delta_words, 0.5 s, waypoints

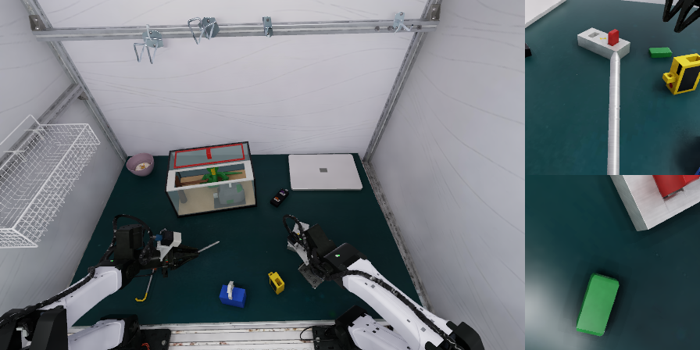R 137 780 313, -10 94 33, 76 -14 63, 35. L -225 731 339, 93 26 25, 26 0 -96, 16. Camera 856, -1 74 67, 100 2 0

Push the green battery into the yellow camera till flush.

R right 12 down 2 near 42 tipaway 11 cw 17 tipleft 17 open 1 L close 16
